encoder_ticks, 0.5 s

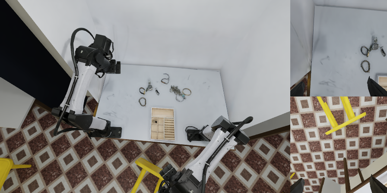R joints 137 103 90 -75 0 10, -251 -79 882, -5 3 -100, 79 61 -2, 92. L joints -16 78 100 -86 -7 -14, 273 257 1047, 46 0 -89, 1 -100 0, 92. Camera -191 43 1635, 46 2 -89, 4 -100 -1
3604,3215,3074,1197,2050,2160,92,1870,2936,3182,1075,1968,1883,92

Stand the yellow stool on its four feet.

3606,3299,3111,1218,2066,2223,92,1870,2936,3182,1075,1968,1883,92
